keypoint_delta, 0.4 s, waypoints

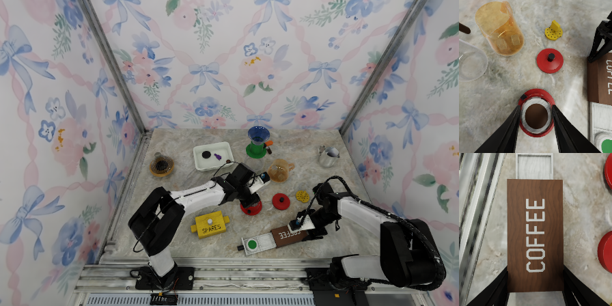R 295 855 284, -42 90 -11, -25 0 97, 66. L 111 786 408, 57 77 28, 42 1 -91, 47. Camera 879, 1 78 63, 100 -1 0

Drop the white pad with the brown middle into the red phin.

R500500500490500540511500460 L497511498495503502499504493
